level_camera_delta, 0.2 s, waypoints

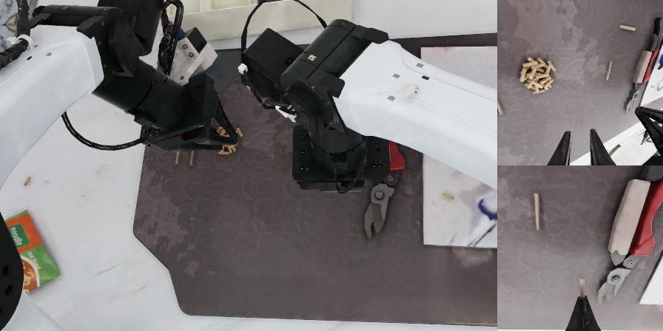R -6 657 262, 0 100 -1, 100 0 -5, 2. L -151 632 320, 48 88 -5, 87 -48 -6, 19. Camera 719, -17 90 40, 98 18 0

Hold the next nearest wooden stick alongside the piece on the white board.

R534481490502468500498 L549483485499500467501
